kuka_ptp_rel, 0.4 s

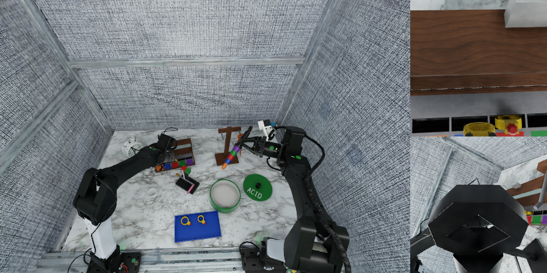R joints -13 80 65 -13 -74 36, 359 -222 318, 46 88 -14, 35 -32 -88, 20. L joints -25 114 83 -29 -18 -32, 458 139 89, 57 7 -82, 17 -98 4, 12. Camera -61 -66 846, 66 -1 -76, -3 -100 -1

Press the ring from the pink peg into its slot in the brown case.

R: PTP_REL {A1 -0.02, A2 0.04, A3 0.06, A4 0.00, A5 0.16, A6 -0.07}
R: GRIP(0.0)
L: PTP_REL {A1 -0.12, A2 0.17, A3 0.23, A4 -0.14, A5 -0.39, A6 -0.04}
L: GRIP(0.0)
